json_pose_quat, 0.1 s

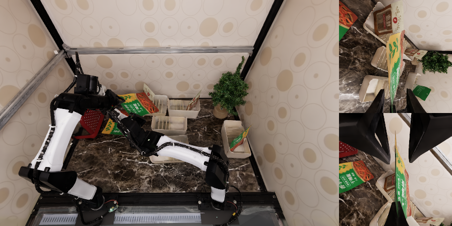R 323 123 327, 92 31 -23, 38 -66 65, 1. L 368 176 362, 58 -46 -67, 31 -64 70, 31. Camera -123 -58 889, 63 0 -78, 0 -100 0
{"right": {"position": [0.323, 0.123, 0.327], "rotation": [0.127, 0.677, 0.393, 0.609], "gripper": 0.001}, "left": {"position": [0.368, 0.176, 0.362], "rotation": [0.332, 0.876, 0.262, 0.232], "gripper": 0.031}}

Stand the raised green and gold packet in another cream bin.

{"right": {"position": [0.325, 0.108, 0.333], "rotation": [0.109, 0.686, 0.383, 0.609], "gripper": 0.000}, "left": {"position": [0.352, 0.193, 0.375], "rotation": [0.330, 0.872, 0.274, 0.235], "gripper": 0.032}}
